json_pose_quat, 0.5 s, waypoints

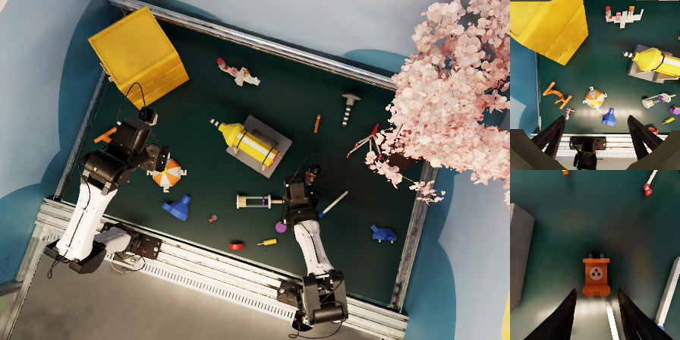R 341 -188 31, 49 -9 -87, -15 -99 1, 56. L 286 264 298, 40 0 -92, 0 -100 0, 91. Camera 173 -67 1404, 12 4 -99, 30 -95 0
{"right": {"position": [0.341, -0.188, 0.031], "rotation": [0.027, 0.964, -0.072, 0.256], "gripper": 0.056}, "left": {"position": [0.286, 0.264, 0.298], "rotation": [0.000, -0.979, 0.000, -0.204], "gripper": 0.091}}

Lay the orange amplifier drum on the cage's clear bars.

{"right": {"position": [0.346, -0.187, 0.030], "rotation": [0.020, 0.963, -0.066, 0.259], "gripper": 0.057}, "left": {"position": [0.286, 0.264, 0.297], "rotation": [0.001, -0.979, 0.000, -0.203]}}
